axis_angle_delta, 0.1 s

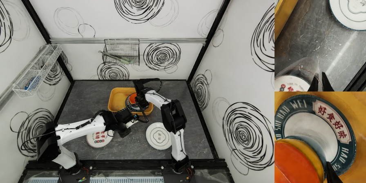R 426 -86 66, 32 13 -94, -75 -57 -34, 25. L 190 7 120, 21 -24 -95, -84 -54 -5, 5. Camera -133 -57 883, 65 -1 -76, -1 -100 1

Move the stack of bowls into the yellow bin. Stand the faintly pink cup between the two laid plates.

right position: 1.3 -0.6 0.3; rotation: -0.47 -0.82 -0.33 4.4; gripper: 0.0
left position: -0.8 -1.7 -1.4; rotation: 0.00 -0.52 -0.86 1.9; gripper: 0.0
